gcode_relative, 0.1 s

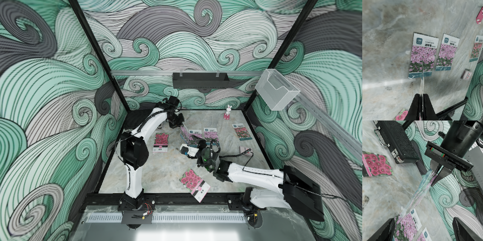R 282 2 199, 85 48 -23, 44 -41 80, 72. L 414 53 186, 18 -46 -87, 14 -86 49, 4. Camera -54 60 795, 64 0 -77, 0 -100 0

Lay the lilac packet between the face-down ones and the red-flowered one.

T1 G91 G1 X4.2 Y-5.7 Z4.6 A2.6 B-0.3 C-1.3 S72.3
T2 G91 G1 X1.7 Y-3.2 Z8.8 A-2.3 B-2.1 C4.8 S0.0
